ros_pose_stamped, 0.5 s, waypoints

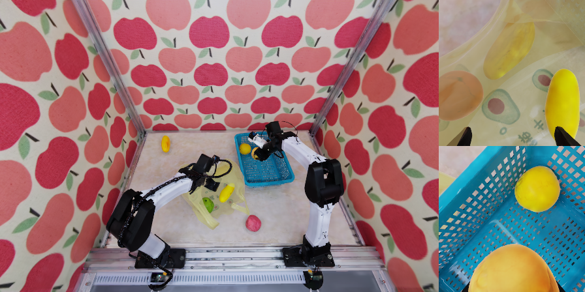R 466 -151 120, 33 33 -89, 73 -68 2, 54. L 323 98 107, 44 -28 -85, -52 -85 2, 80. Camera -115 58 891, 64 0 -77, -1 -100 -1
right_pose: {position: {x: 0.4663, y: -0.1506, z: 0.1202}, orientation: {x: -0.889, y: -0.392, z: -0.223, w: 0.085}}
right_gripper: {position: 0.0536}
left_pose: {position: {x: 0.3227, y: 0.0985, z: 0.1068}, orientation: {x: 0.927, y: -0.258, z: 0.260, w: 0.081}}
left_gripper: {position: 0.0800}

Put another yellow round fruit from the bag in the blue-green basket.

right_pose: {position: {x: 0.4690, y: -0.1321, z: 0.0393}, orientation: {x: -0.879, y: -0.416, z: -0.211, w: 0.102}}
right_gripper: {position: 0.0131}
left_pose: {position: {x: 0.2698, y: 0.0375, z: 0.1126}, orientation: {x: 0.902, y: -0.325, z: 0.267, w: 0.099}}
left_gripper: {position: 0.0801}
